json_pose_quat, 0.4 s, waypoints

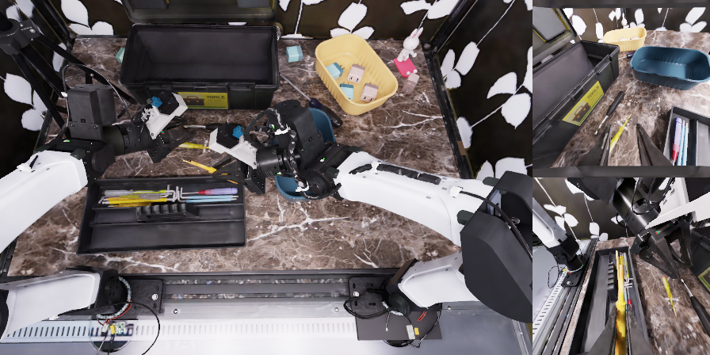R 228 75 166, -2 92 -40, 99 -3 -12, 12. L 341 158 143, 50 -70 -51, -85 -51 -13, 33. Camera 0 0 700, 38 -3 -93, -1 -100 3
{"right": {"position": [0.228, 0.075, 0.166], "rotation": [0.417, -0.621, -0.560, -0.357], "gripper": 0.012}, "left": {"position": [0.341, 0.158, 0.143], "rotation": [0.193, 0.739, -0.458, 0.455], "gripper": 0.033}}

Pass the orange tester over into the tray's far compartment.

{"right": {"position": [0.225, 0.086, 0.122], "rotation": [0.318, -0.661, -0.622, -0.276], "gripper": 0.000}, "left": {"position": [0.353, 0.187, 0.101], "rotation": [0.074, 0.770, -0.551, 0.314], "gripper": 0.034}}
